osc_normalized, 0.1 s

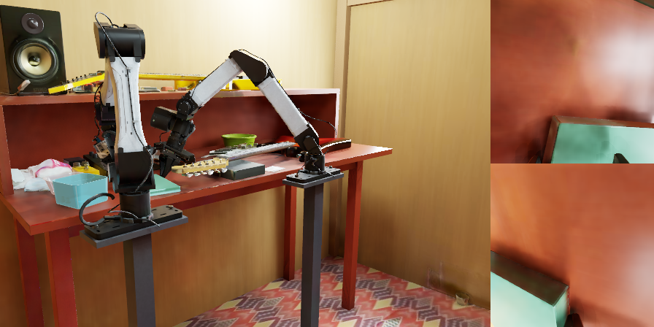R 328 43 14, -6 51 -86, -15 -85 -50, 0. L 345 150 25, 34 -37 -87, 8 -90 42, 52. Camera -748 692 312, 71 -67 -21, -68 -73 0

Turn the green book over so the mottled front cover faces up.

[0.062, -0.009, 0.006, -0.001, -0.079, -0.013, 1.00, 0.049, -0.010, 0.001, -0.018, -0.008, 0.016, 0.03]
